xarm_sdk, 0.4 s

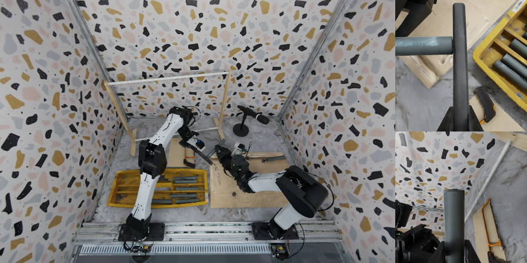R 362 -57 167, 89 43 -14, -1 -29 -96, 18. L 360 57 154, -29 -47 -84, -69 70 -15, 14. Camera -125 66 894, 64 -2 -77, -1 -100 1
right.set_servo_cartesian([362.2, -57.2, 167.3, -98.4, -14.7, -61.9])
right.set_gripper_position(166)
left.set_servo_cartesian([360.0, 56.6, 153.5, -169.6, -31.7, -141.0])
left.set_gripper_position(130)

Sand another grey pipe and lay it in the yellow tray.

right.set_servo_cartesian([362.7, -57.2, 168.6, -98.3, -14.8, -62.1])
right.set_gripper_position(0)
left.set_servo_cartesian([340.9, 16.7, 156.9, -167.1, -32.0, -146.4])
left.set_gripper_position(0)
